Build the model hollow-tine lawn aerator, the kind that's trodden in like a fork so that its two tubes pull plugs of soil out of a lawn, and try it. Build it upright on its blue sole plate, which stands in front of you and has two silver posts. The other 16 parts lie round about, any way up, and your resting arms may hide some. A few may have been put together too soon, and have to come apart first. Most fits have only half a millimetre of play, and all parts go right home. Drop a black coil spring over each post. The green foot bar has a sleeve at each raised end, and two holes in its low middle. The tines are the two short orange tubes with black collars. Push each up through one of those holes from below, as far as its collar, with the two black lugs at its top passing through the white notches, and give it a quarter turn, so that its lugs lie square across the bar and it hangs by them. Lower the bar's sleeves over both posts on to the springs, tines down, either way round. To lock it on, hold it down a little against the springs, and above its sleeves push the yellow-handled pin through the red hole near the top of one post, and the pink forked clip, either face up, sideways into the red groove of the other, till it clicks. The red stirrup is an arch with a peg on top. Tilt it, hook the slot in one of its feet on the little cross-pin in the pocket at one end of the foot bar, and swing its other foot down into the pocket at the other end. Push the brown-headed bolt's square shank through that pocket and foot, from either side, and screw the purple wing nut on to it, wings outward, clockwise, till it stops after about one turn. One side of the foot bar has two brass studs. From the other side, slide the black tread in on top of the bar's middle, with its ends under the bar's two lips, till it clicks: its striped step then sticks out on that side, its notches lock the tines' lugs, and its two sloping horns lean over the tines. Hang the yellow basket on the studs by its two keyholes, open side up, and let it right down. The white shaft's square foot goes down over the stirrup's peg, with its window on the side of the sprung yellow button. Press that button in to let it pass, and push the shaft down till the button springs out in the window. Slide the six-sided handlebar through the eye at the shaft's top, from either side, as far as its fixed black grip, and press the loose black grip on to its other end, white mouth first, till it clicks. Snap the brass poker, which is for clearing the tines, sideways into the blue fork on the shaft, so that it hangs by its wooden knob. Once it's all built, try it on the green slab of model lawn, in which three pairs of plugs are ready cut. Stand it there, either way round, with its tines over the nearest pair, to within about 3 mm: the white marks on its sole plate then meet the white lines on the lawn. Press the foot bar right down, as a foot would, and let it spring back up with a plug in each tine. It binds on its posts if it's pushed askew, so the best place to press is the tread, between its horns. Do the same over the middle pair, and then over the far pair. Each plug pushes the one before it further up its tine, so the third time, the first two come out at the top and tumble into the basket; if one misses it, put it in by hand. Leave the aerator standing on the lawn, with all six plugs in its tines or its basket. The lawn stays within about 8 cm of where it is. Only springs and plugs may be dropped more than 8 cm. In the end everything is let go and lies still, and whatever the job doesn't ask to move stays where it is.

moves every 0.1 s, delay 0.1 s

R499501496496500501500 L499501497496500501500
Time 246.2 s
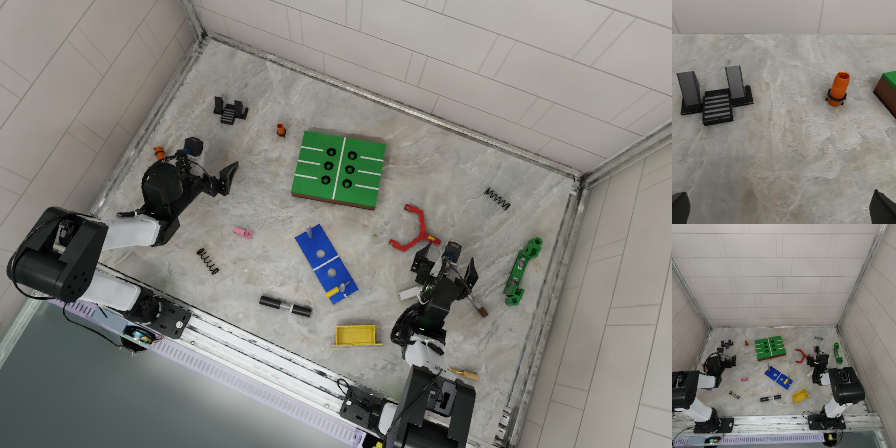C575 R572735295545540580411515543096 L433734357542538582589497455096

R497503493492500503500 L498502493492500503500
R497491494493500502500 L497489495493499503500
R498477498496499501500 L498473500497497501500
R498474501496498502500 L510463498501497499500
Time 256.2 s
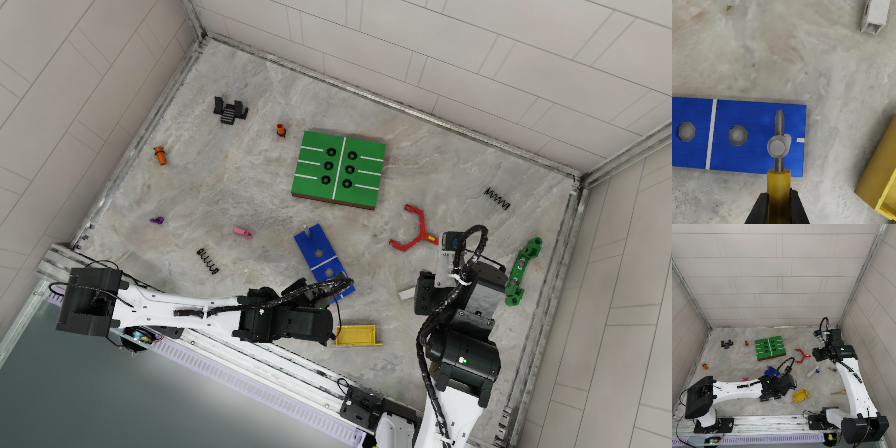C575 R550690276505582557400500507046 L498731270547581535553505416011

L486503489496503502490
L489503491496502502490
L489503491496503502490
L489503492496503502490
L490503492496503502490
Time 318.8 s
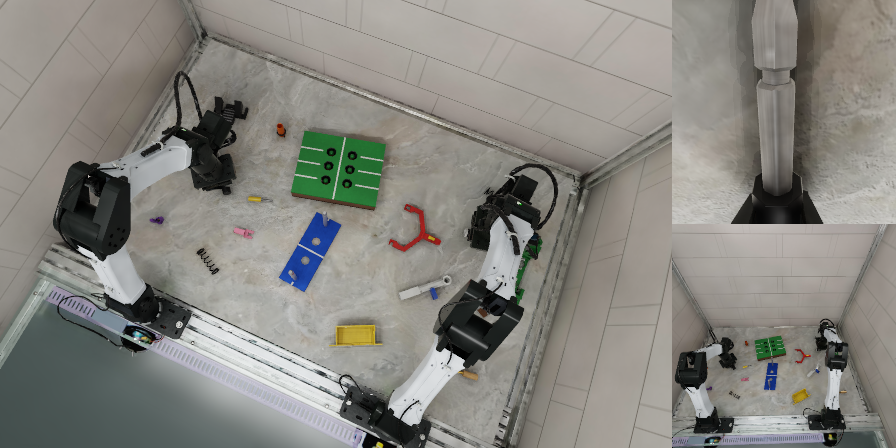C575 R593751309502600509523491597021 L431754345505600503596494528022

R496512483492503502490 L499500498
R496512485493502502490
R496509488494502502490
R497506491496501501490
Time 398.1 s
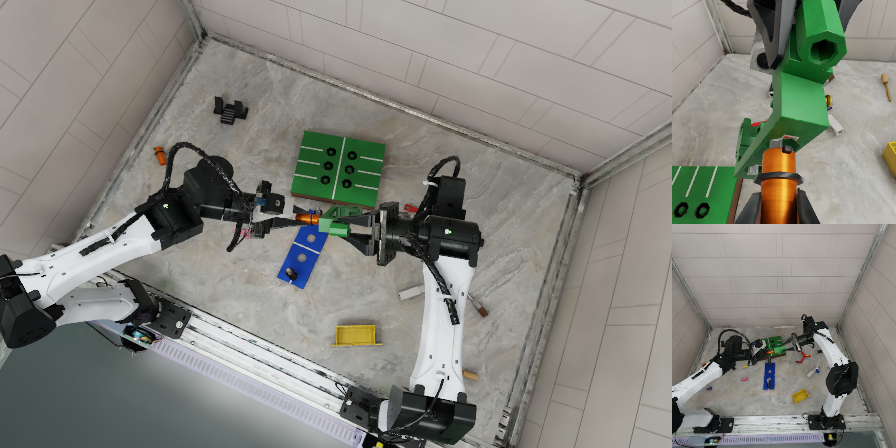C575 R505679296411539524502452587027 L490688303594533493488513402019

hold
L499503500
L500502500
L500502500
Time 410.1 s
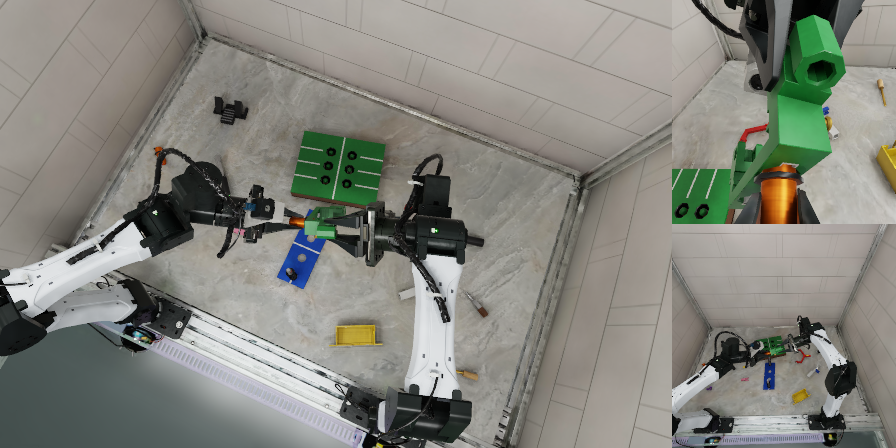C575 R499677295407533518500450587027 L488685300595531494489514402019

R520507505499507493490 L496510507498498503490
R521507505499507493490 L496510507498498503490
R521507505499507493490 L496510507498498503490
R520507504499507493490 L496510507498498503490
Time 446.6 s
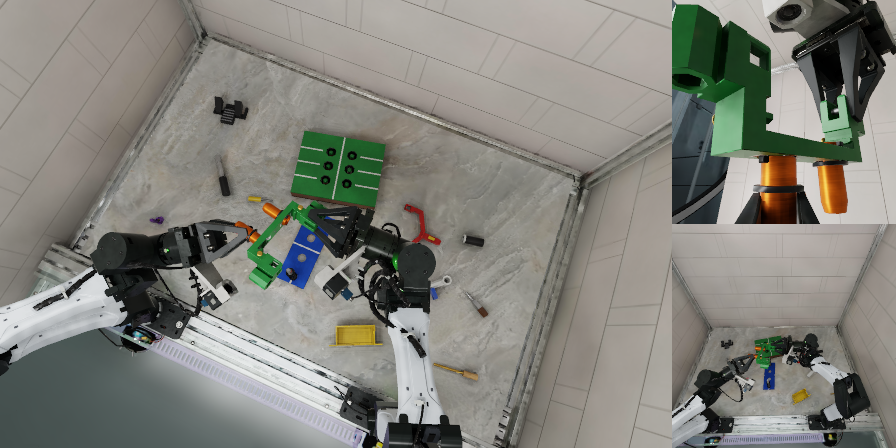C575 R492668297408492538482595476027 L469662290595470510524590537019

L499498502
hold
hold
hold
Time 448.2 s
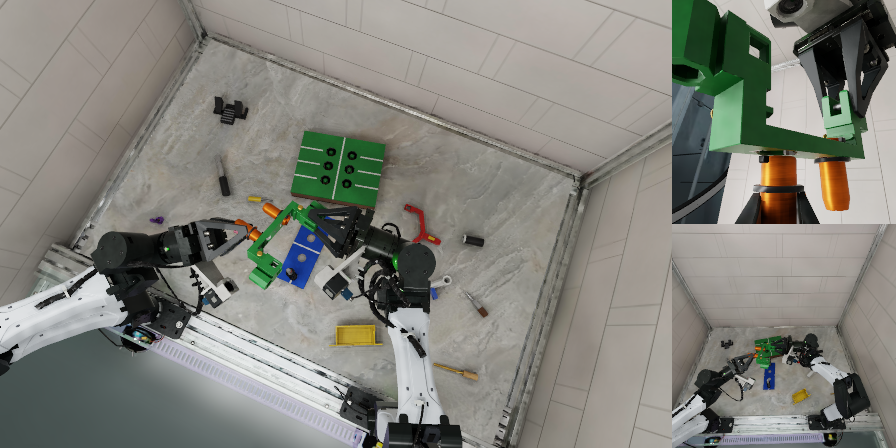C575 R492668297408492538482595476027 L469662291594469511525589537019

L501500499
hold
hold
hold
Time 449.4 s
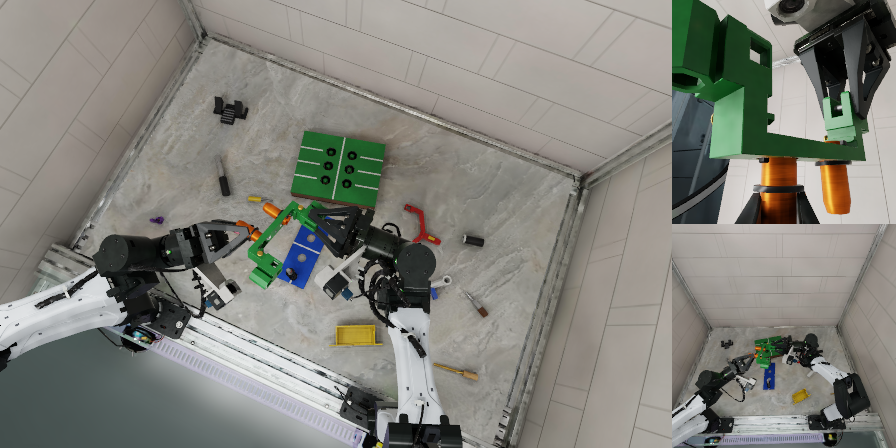C575 R492668297408492538482595476027 L469662291594468513525589538019

L502499499
L503498498
L504498497
L506498496
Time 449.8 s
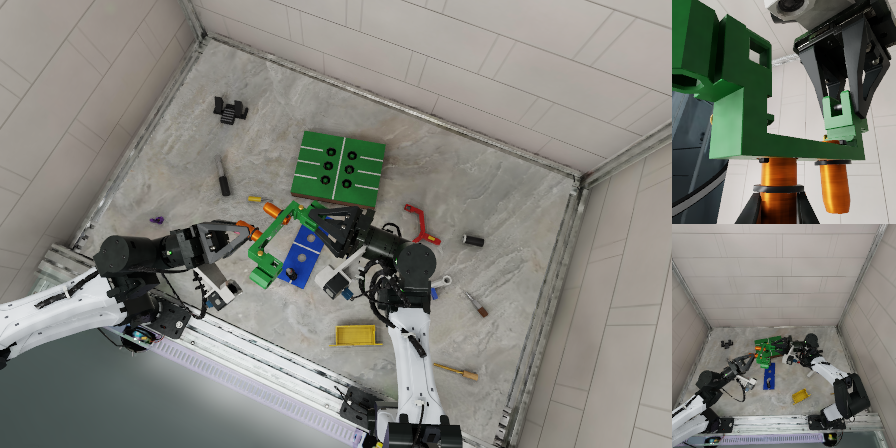C575 R492668297408492538482595476027 L469662291594468514525589537019

L507498495
R498500499 L508498492
R497500499 L508498491501503500490
R496500498 L507498491501504500490
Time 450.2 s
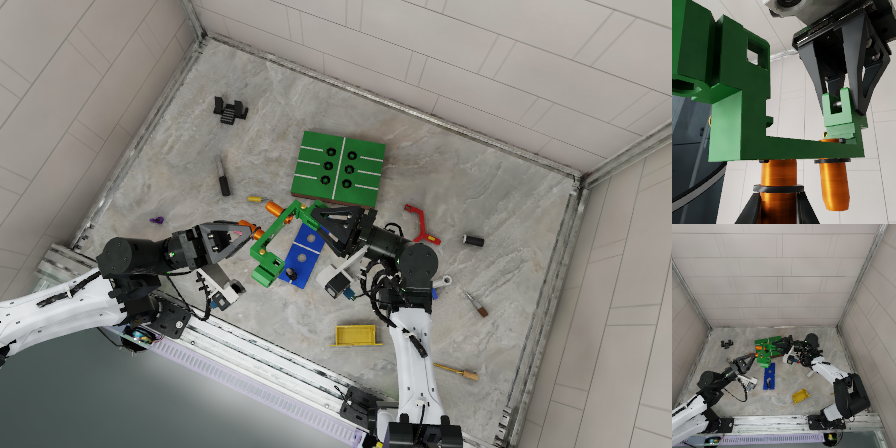C575 R493668298408492539482595476027 L470662291593468517524589538019

R496500498 L507498491501505500490
R495500498 L506497490501506500490
R495500498 L505497490501506500490
R495501498 L505496490501506500490
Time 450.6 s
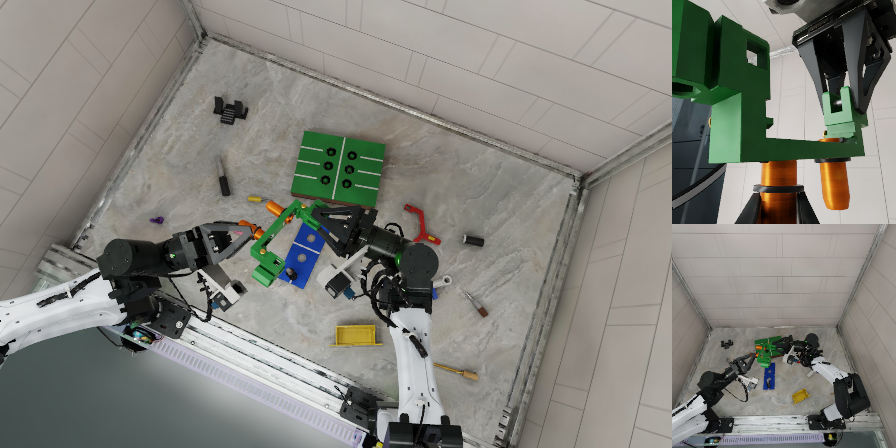C575 R494668298408492539481595476027 L470662291593467518524589538019

R496501498 L505497490501506500490
R496501498 L505496490501506500490
R496501498 L504496490501506499490
R496501498 L504496490502506500490
R496501498 L504496490501506500490
R495501498 L504496490501506500490
R496501498 L504496490501506500490
R496501498 L504496491501505500490
R498501499 L502496496501503500490
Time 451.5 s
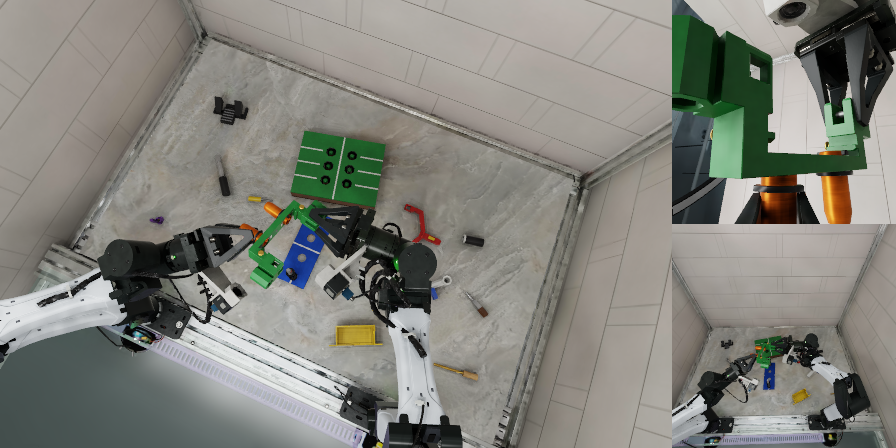C575 R492668297408492538482595476027 L471662289593467514526589538019

L501499503
L501499502
L501499502
L500500502
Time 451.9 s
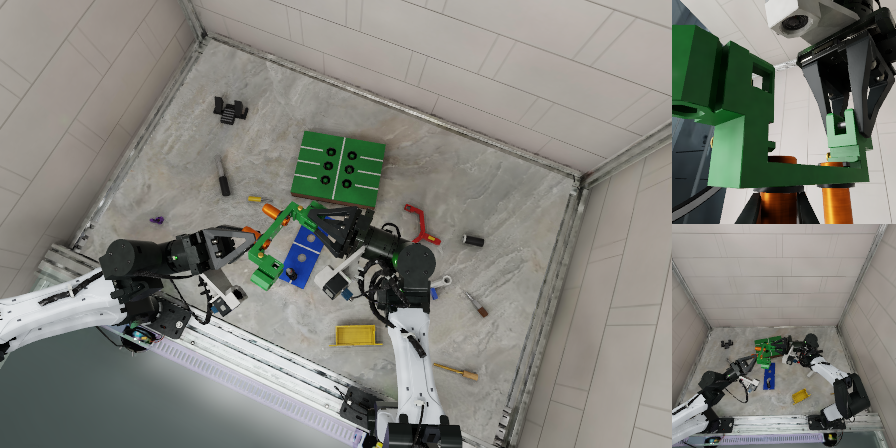C575 R492668297408492538482595476027 L472662288594468512526589538019

L500500502
hold
hold
L502506502495499504490
L503512504491499508490
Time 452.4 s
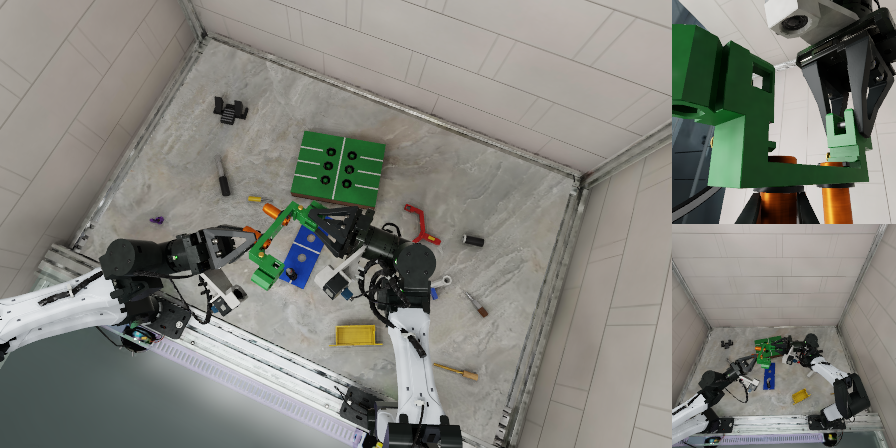C575 R492668297408492538482595476027 L472662288594468513525589537019

L502512504489498509490
L502513504488498510490
L501513503487498510490
L501513502487498510490
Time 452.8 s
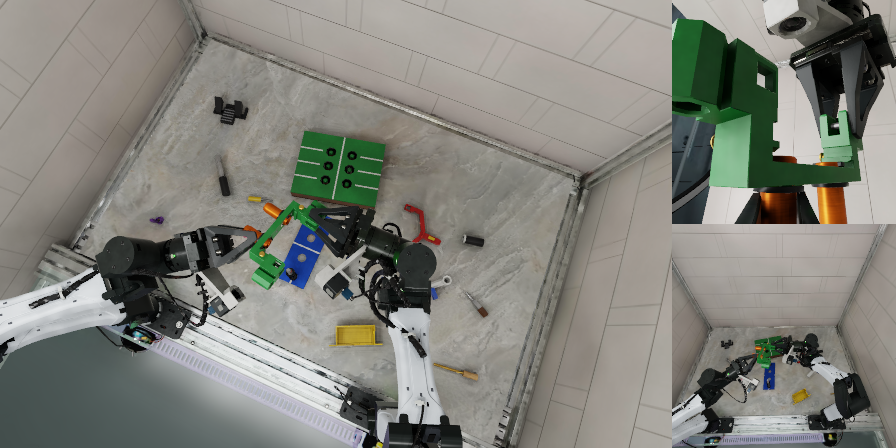C575 R493668297408492538482595476027 L472662288596475514520593530019

L501513501487498510490
L501513501487498510490
L500513500486498511490
L500513500486498511490
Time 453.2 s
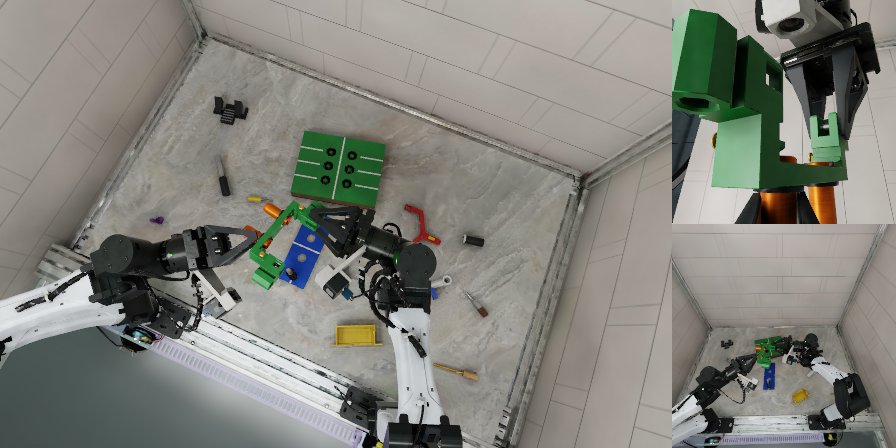C575 R493668297408492538482595476027 L472662288597483517513597520019

L500513500486499511490
L500513500486499511490
L500513500485499511490
L499513499485499511490
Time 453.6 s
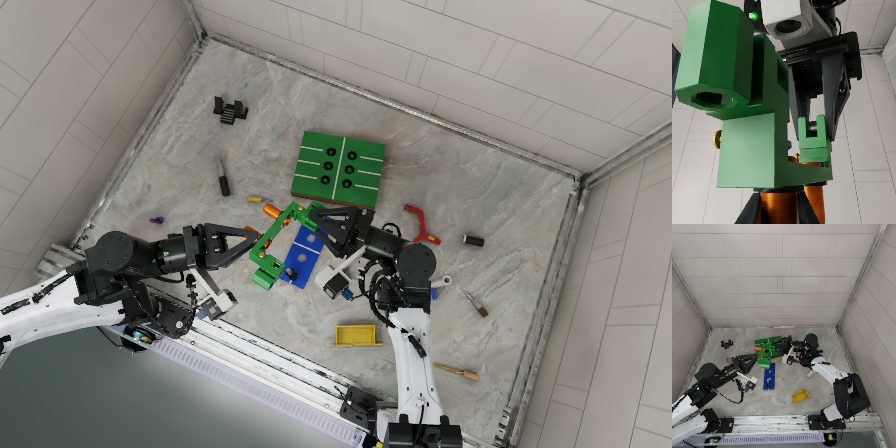C575 R492668297408492538482595476027 L472662288598494519504600508019

L499512500485499511490
L498511501485498510490
R503500501 L499509501485498510490
R503500502 L499509500485499510490
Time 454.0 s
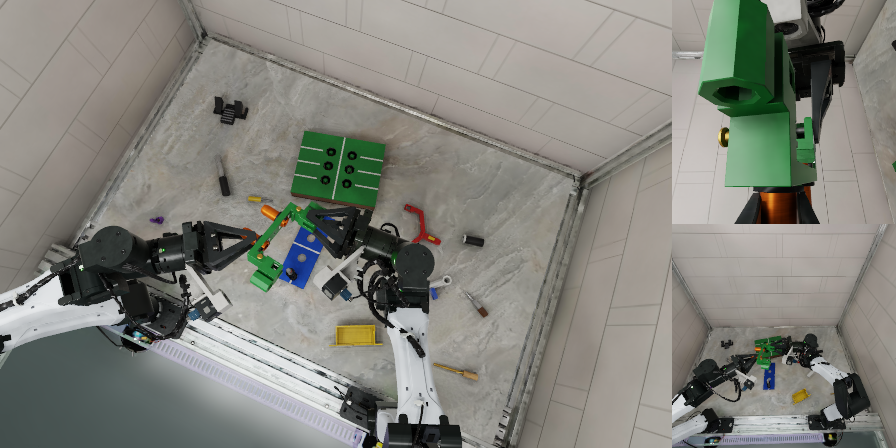C575 R491668297407492537482595476027 L471662287598506519495600494019

R503500502 L498509500485499510490
R503500501 L498509499485499510490
R503500501 L498509498484500511490
R503500501 L498509497484501511490
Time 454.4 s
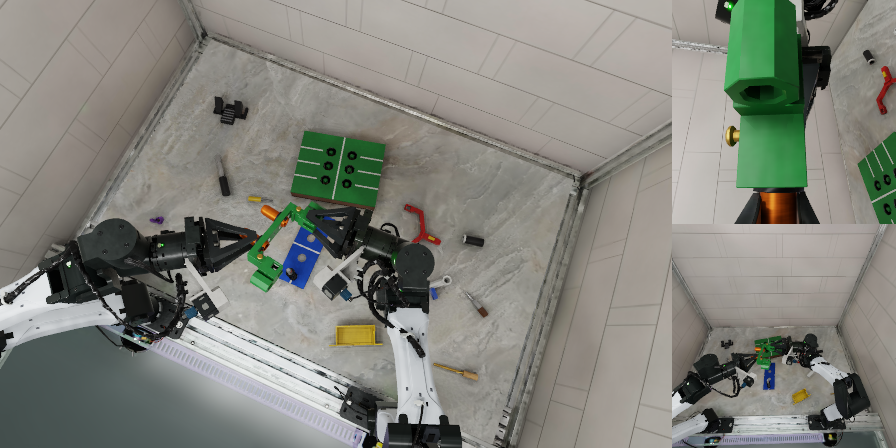C575 R491668297407492537482595476027 L471662287597518518486597480019

R502500501 L498509497484501511490
L498511496484501511490
L497512495483502512490
L497512495483502512490
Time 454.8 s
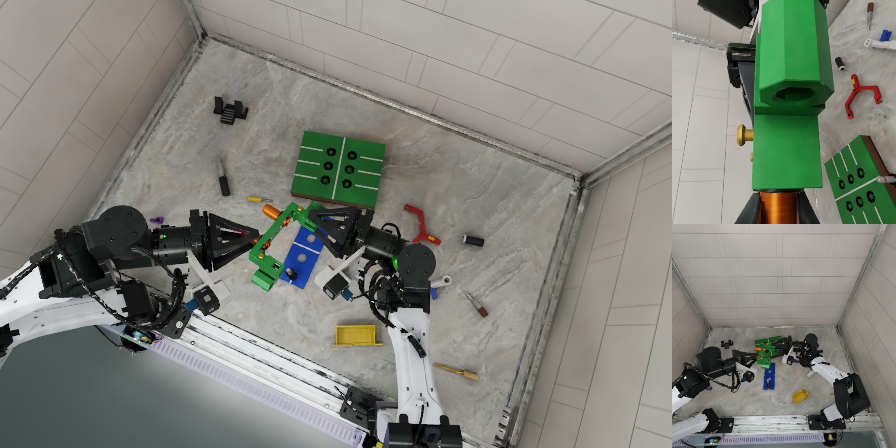C575 R492668297408492537482595476027 L472662288594530514476590465019

L497511495483502512490
L496511494483502512490
L496510494483502512490
L496510494483502512490
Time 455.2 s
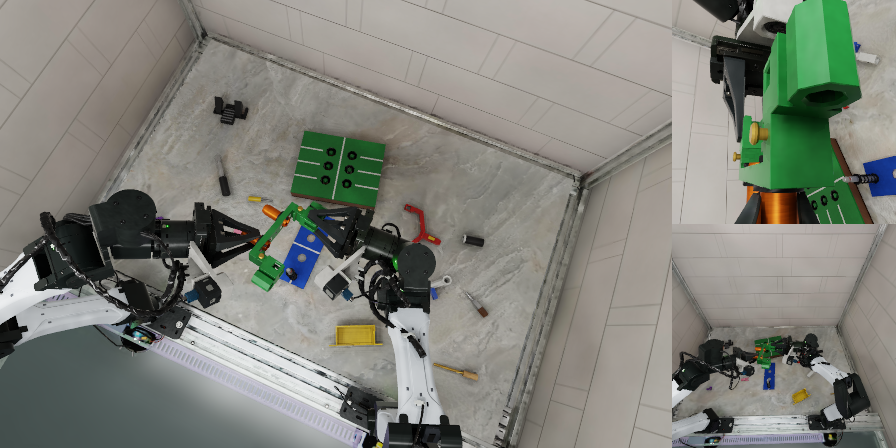C575 R492668297408492537482595476027 L472663287590542508467580450019

L495509494483502512490
L495509493482502512490
L495509493482502512490
L495508493482502512490
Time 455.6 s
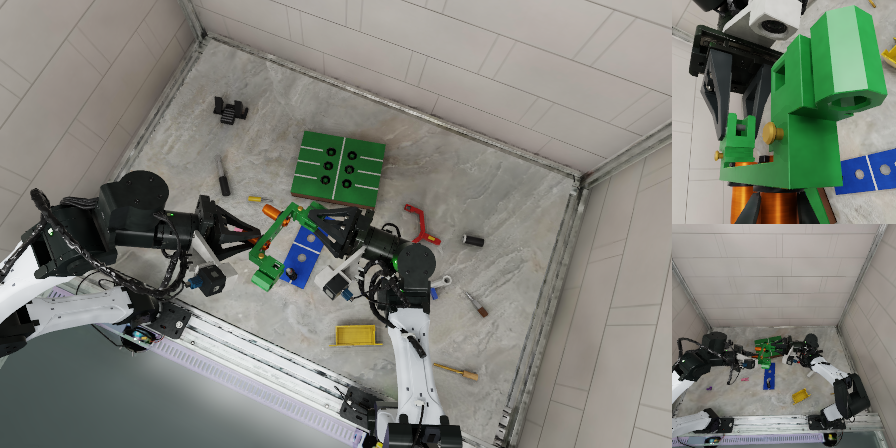C575 R492668297408492537482595476027 L472663287585552501459567438019

L495507493483502512490
L495506493484502511490
L498504497487502508490
L501501500491501505490
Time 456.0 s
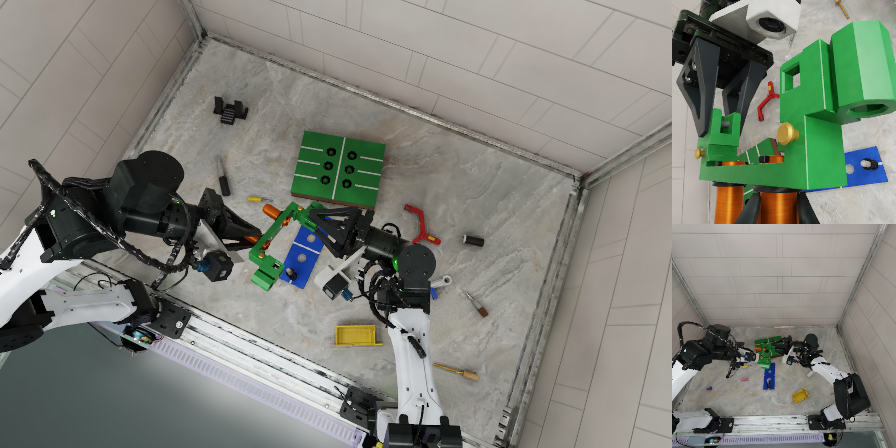C575 R492668297408492538482595476027 L472663287579561492453552429019

L501501500495501503490
hold
hold
hold
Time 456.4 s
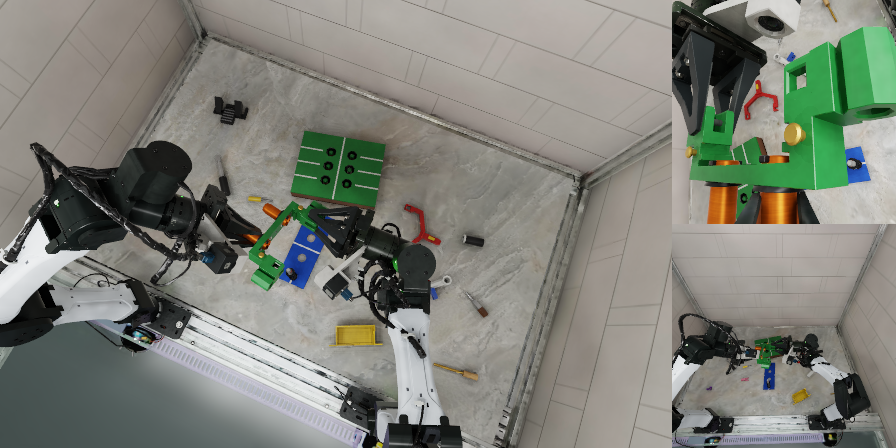C575 R492668297408492538482595476027 L472662288576564489451546426019

hold
L501501500499501499515
L501501500499501499515
L501501500500501499513
L500503501
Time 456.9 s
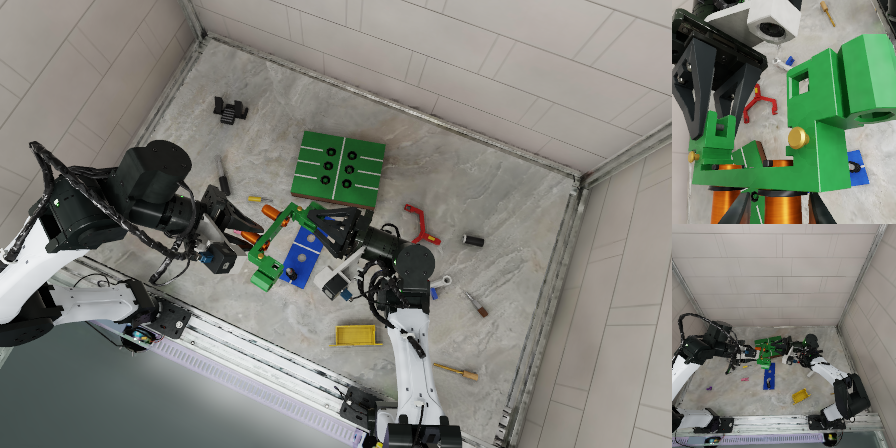C575 R492668297408492537482595476027 L472662287577562487451545426032

R502499501 L499504503
R502499501 L499504503
R502499502 L499502502
R502499502 L499501502
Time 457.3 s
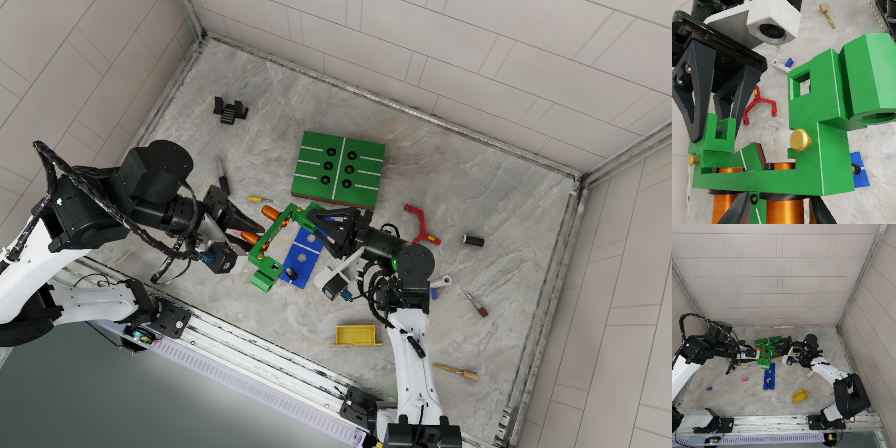C575 R492669297407492537482595475027 L472662287577562486450545426032

L498501501
L498500501
L498500501
L498499501
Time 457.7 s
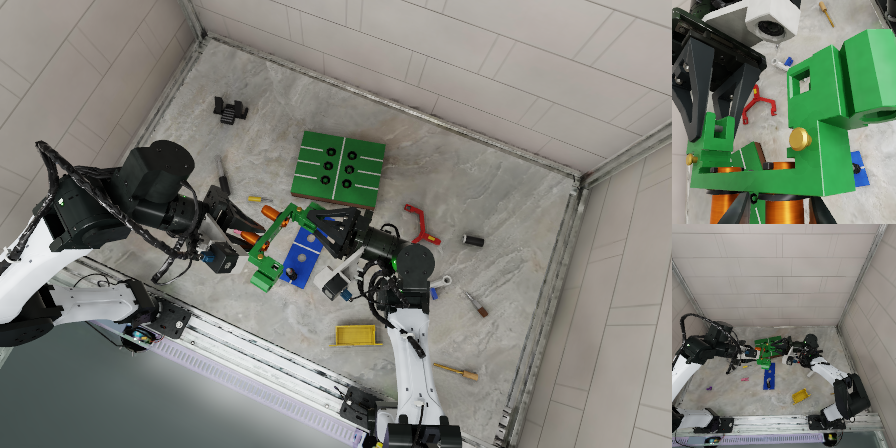C575 R492669297407492537482595475027 L472663287577563486450545426032

hold
hold
hold
hold
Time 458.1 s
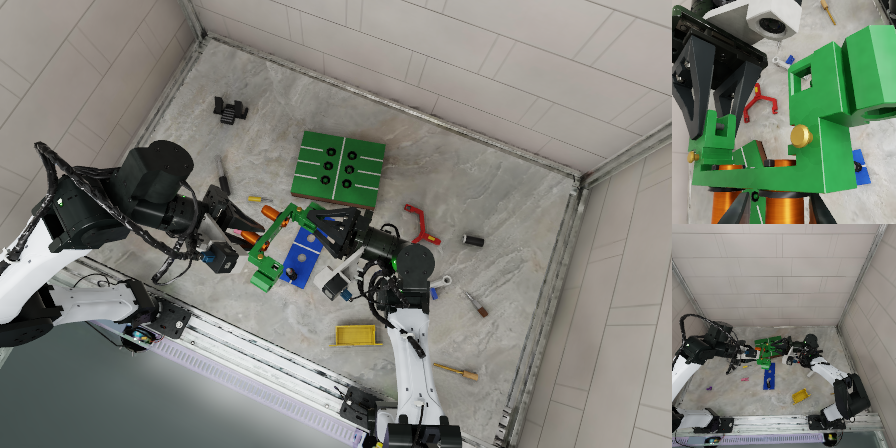C575 R492669297407492537482595475027 L472663287577563487451546426032

hold
hold
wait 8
R499506512483504506490 L489497496498502502500
R498512525465508511490 L478495492497504504500
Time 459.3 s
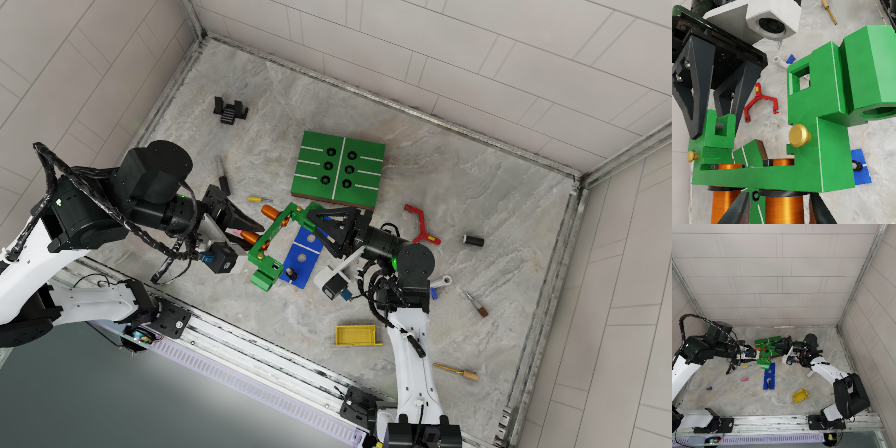C575 R492668297407492537482595475027 L472663288577563488451546426032

R493520539447513516490 L477482496497504500500
R488525547435516519490 L481472498497503495500
R488534552427523519490 L497494506487503495500
R490544554422528518490 L513520512476503497500
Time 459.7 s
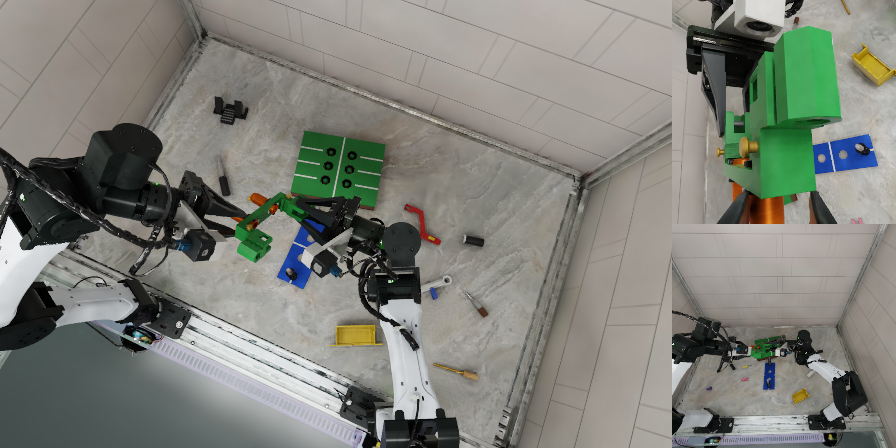C575 R486670303408498539473575440027 L465656293579561495457550425032

R490554548420533515490 L523552517464504499500
R490556544421537511490 L528573517455506499500
R488550533426541507490 L526584506446508496500
R487537524434542504490 L522585492440510492500
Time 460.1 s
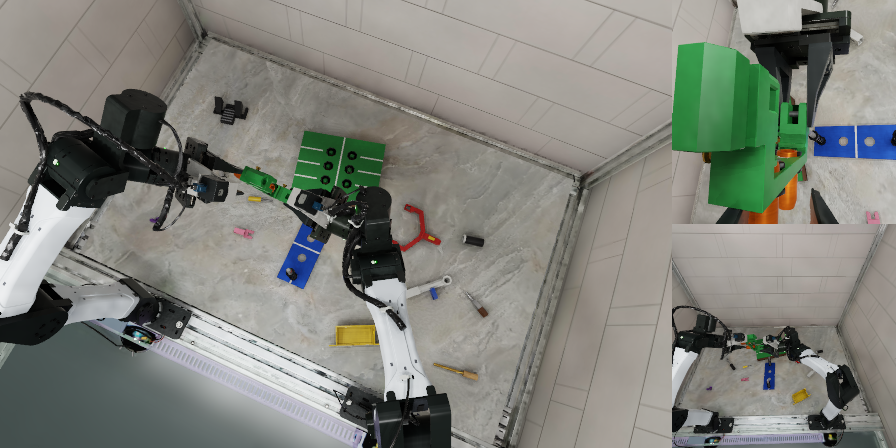C575 R481688313416527548453509412027 L464669316579561505474541412033

R487523512445543501490 L514581474435509486500
R489512507454543498490 L506576465433507482500
R494505503463544495490 L497567457435504482500
R500500504469545491490 L491558458439501484500
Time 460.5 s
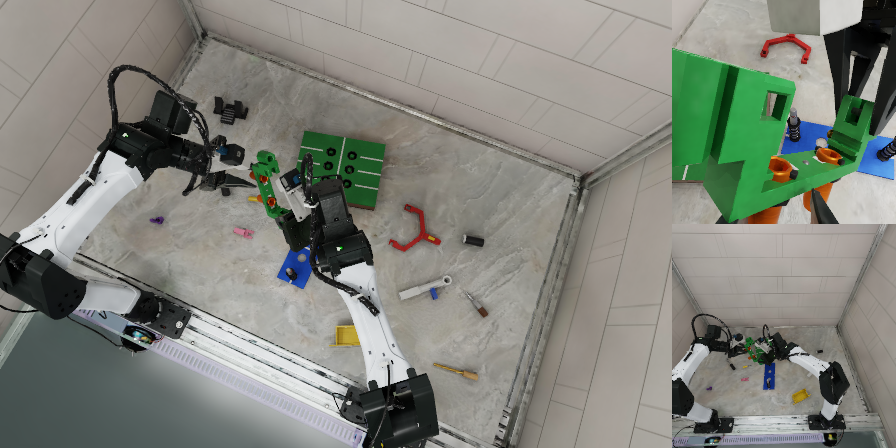C575 R474708307437569536425460448027 L463699326584554488484502401034

R507495504478544488490 L489543460449500489500
R515493505483544484490 L487534466456498494500
R524492507490542482490 L491521472467499498500
R530494507494539479490 L494514477475499501500
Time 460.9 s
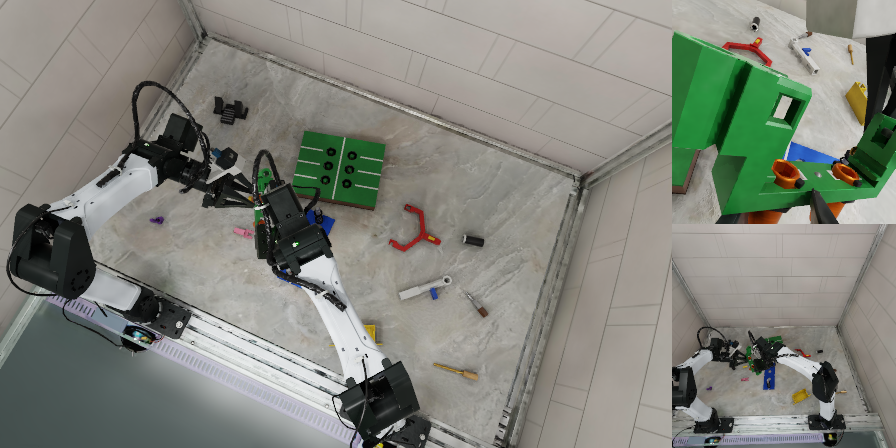C575 R467711297456587521410458486027 L460713320590535473483470406034

R534497505496535478490 L497509481480500502500
R526504488492527481490 L500504488486501500500
R521509476488522482490 L501503490489501499500
R519510471488519482490 L501503491490501499500
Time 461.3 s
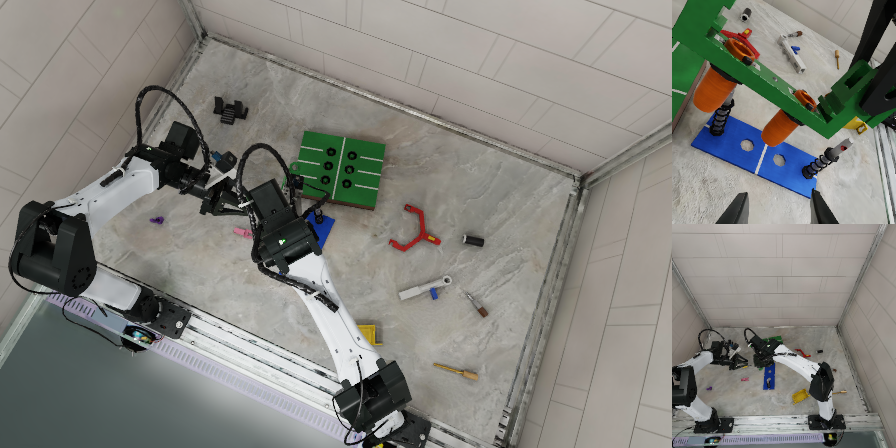C575 R474708300481594529405475519027 L458715316589533469485458411034

R522505471489518481490 L501503493493501500500
R525501471491518480490 L500502495495501500500
R516502480495514484490 L500501497
R506504489500510488490
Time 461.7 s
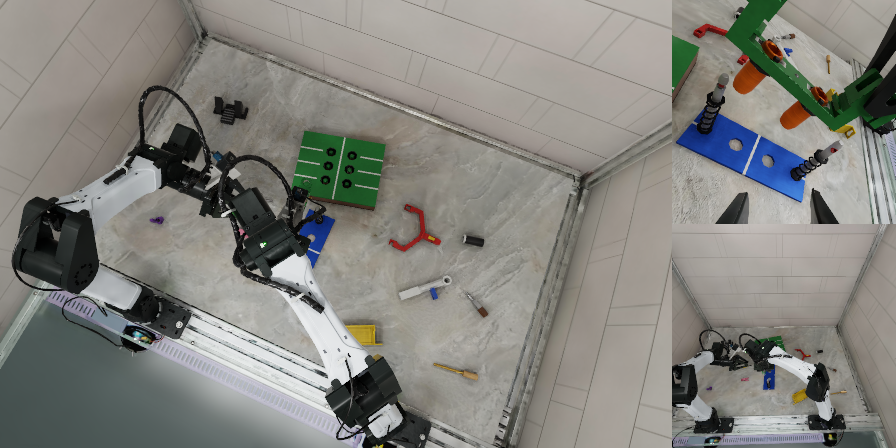C575 R477709293498598522407490536027 L458715315589531467485451414034

R503515494501506492490
R504524497500503494490
R509531496499502494490
R510532495498501494490
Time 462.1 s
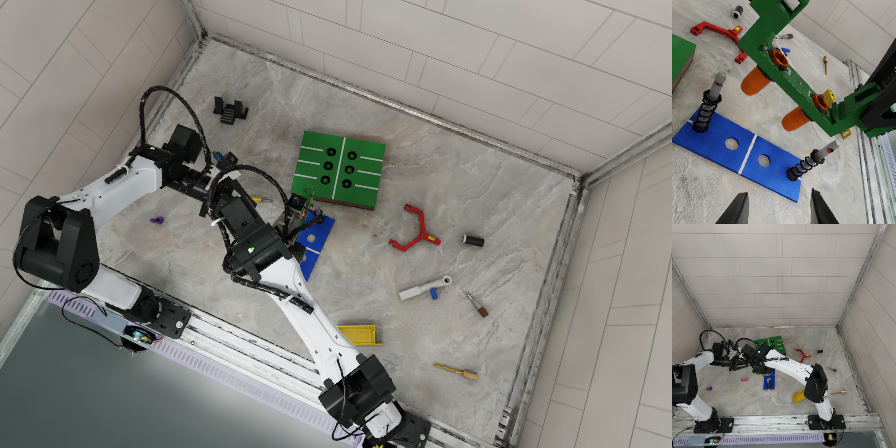C575 R476713291505598521409496541027 L458716315589530466485450415034

R510525495499501495490
R510519495499500495490
R509511496500500496490
R508505496501500496490
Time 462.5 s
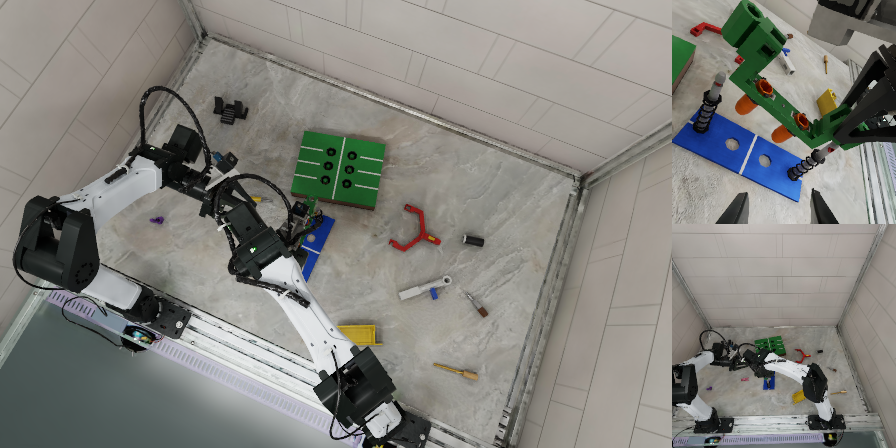C575 R477721290508598518409499542027 L458716315589530466484451414034

R508502497501500496490
R508500496501500496490
R508500495500500496490
R509500495500500496490
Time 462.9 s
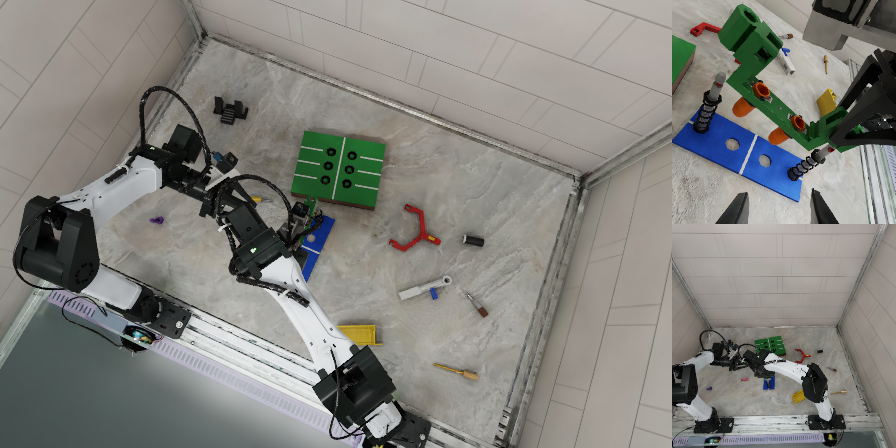C575 R477722290508598518409499542027 L458716315589530466484451414034

R507499495500500497490
R506497496
R505498496
R503498497
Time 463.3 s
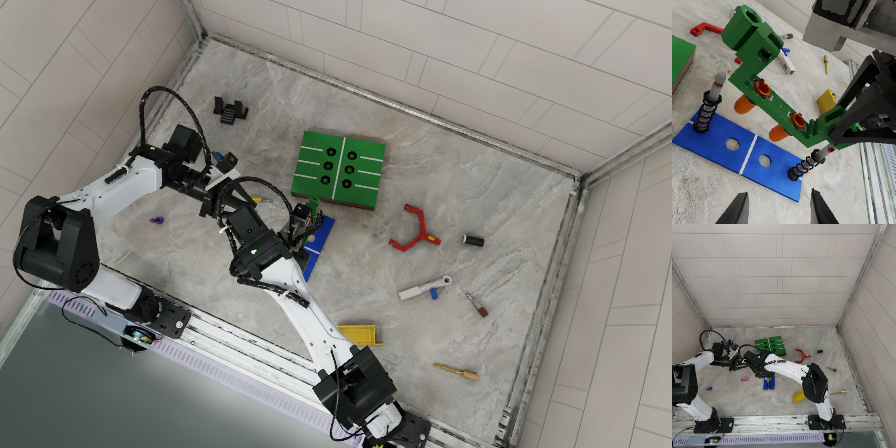C575 R479723289510598518409501542027 L458716315589530466484451414034

R502498499
R500498499
R500498500
R499498500
R499498500
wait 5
R500500499488500507490
R501502497475500514490
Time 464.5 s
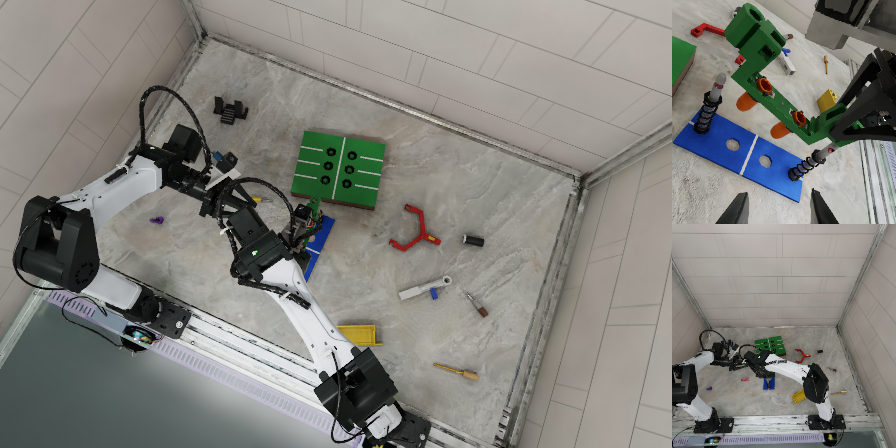C575 R479722288510598518409502542027 L458715315589530466484451414034

R500503498477500513490
R501514495481499508490
R498521487485497502490
R494520487488497501490
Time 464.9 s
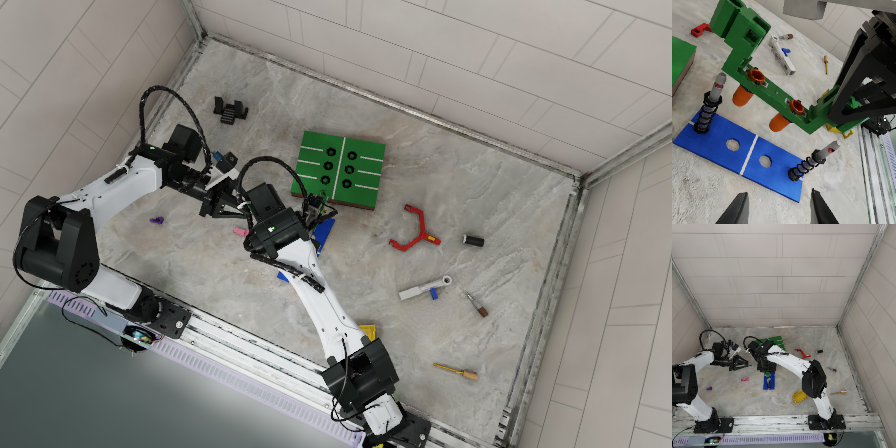C575 R481719291500600506411497545027 L458715315589530466484451414034

R494520492491498500490
R495520495492498500490
R495520496492498500490
R495520496492498500490
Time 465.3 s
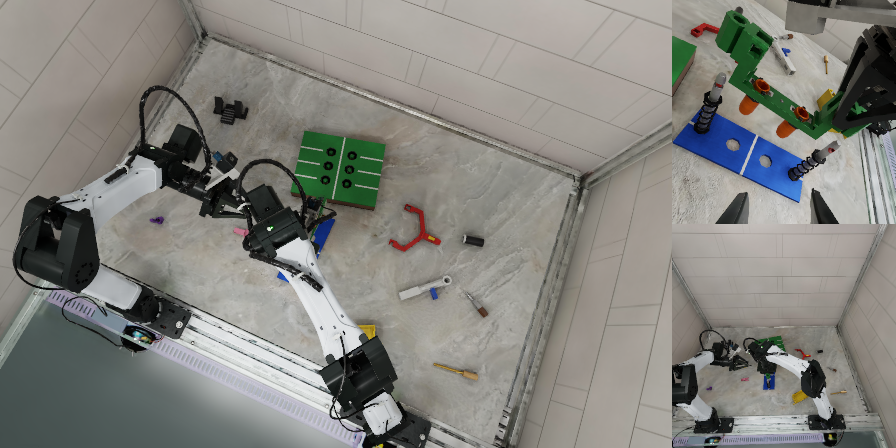C575 R481720289499600502410498543027 L458715315589530466484451414034

R496519497493499500490
R496517497494499500490
R496515497494499500490
R496515497494499500490
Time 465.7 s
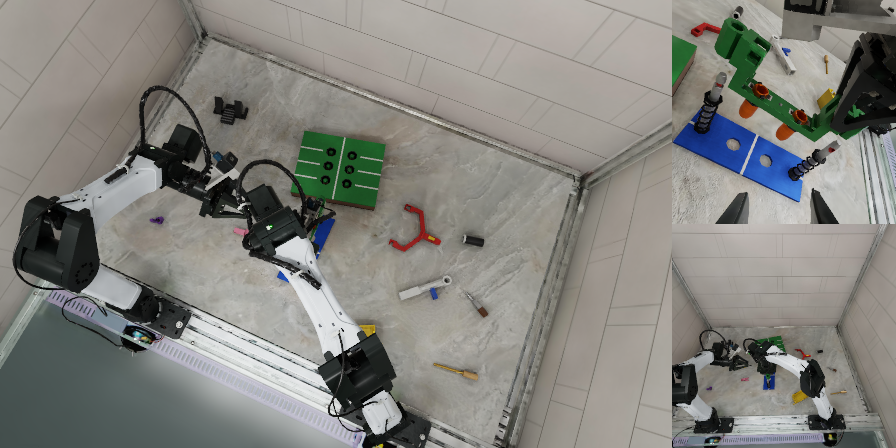C575 R481721289500600501410499543027 L458715315589530466484451414034

R496515497494499500490
R496513498495499500490
R497508498497499500490
R498501499
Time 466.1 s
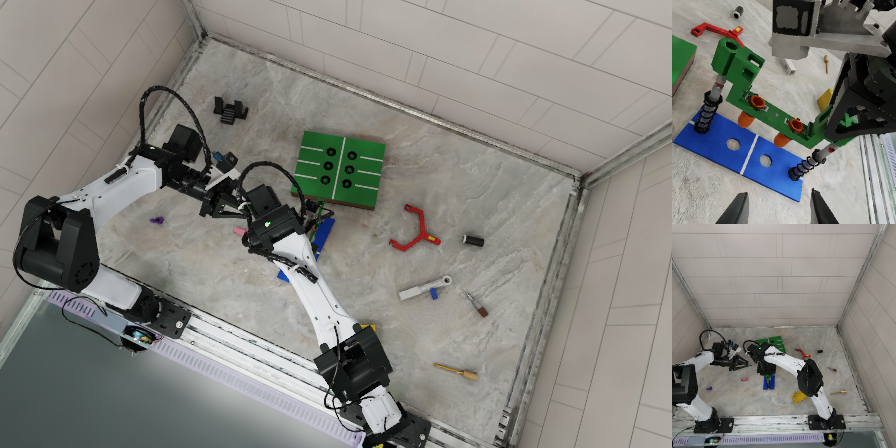C575 R480724289500600497410502543027 L458715315589530466484451414034

hold
hold
hold
hold
